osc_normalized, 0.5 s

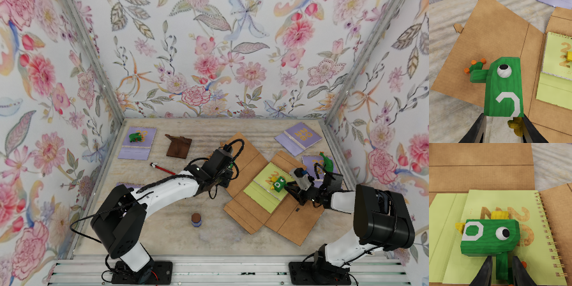R 321 -259 37, 58 62 -52, 72 -69 -1, 21. L 330 22 137, 60 -32 -73, -45 -89 1, 35. Camera -136 65 878, 64 -1 -77, 0 -100 1

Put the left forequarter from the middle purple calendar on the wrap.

[0.000, 0.000, 0.000, 0.000, 0.000, 0.000, 0.55, 0.128, -0.343, -0.085, 0.004, -0.005, -0.162, 1.00]
